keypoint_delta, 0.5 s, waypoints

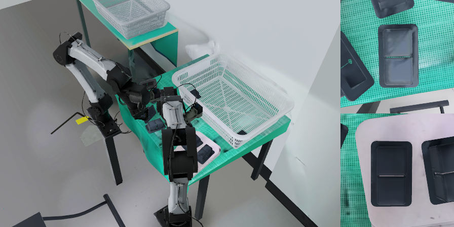R 61 988 776, 35 91 22, 61 -4 -79, 46. L -113 1011 903, 35 92 17, 39 2 -92, 47. Camera 1124, 0 74 67, 100 0 0

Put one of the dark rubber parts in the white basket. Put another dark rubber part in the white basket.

R497506496498495511502499503 L497514500509496500504497507
